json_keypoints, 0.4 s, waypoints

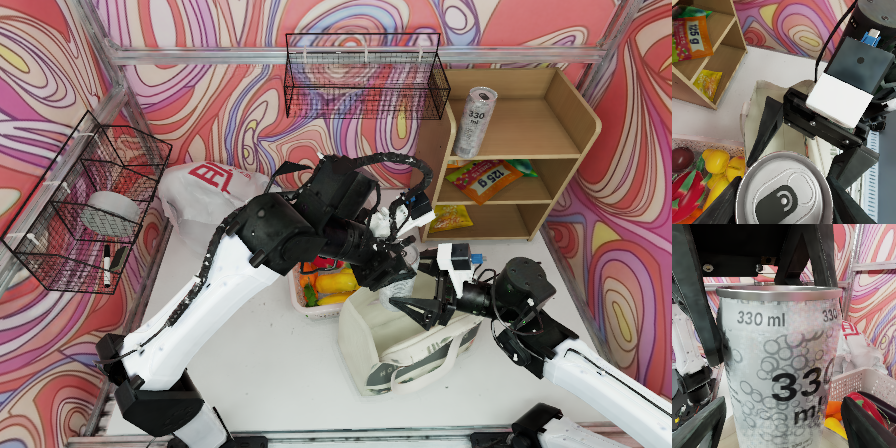R 211 -48 317, 27 96 4, 96 -27 -1, 80. L 211 -39 383, 22 -73 -65, -96 -29 0, 57. Camera -131 63 872, 65 0 -76, -1 -100 -1
{"right": {"points": [178.9, -163.5, 311.8, 162.6, -34.7, 317.6, 258.9, -61.1, 316.7]}, "left": {"points": [184.8, 48.2, 461.5, 174.2, -49.9, 383.2, 247.5, -27.8, 383.0]}}

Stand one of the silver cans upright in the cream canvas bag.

{"right": {"points": [173.3, -197.3, 333.6, 155.2, -69.5, 318.4, 252.1, -94.9, 318.4]}, "left": {"points": [184.4, 48.1, 461.4, 179.1, -48.6, 383.3, 241.7, -29.7, 383.1]}}
